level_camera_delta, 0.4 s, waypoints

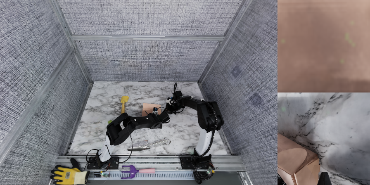R 210 859 488, -61 79 5, 79 61 -8, 0. L 116 867 400, 5 89 46, 99 1 -13, 78. Camera 881, 0 77 64, 100 0 0

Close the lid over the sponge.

R500500500499500500500 L496498508500496500501
